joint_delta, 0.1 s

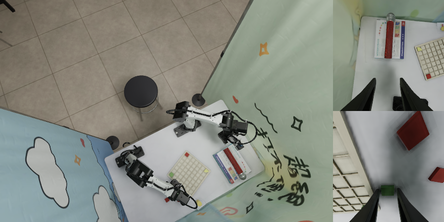R joints 30 113 76 -53 0 13, 306 -54 13, -1 0 -100, 29 -96 0, 36. L joints 49 67 67 -68 20 40, 206 378 198, 48 3 -88, 8 -100 1, 50. Camera 133 -10 1358, -22 11 -97, 46 89 0

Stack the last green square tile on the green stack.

R500500500501500500479 L500500500500500500499
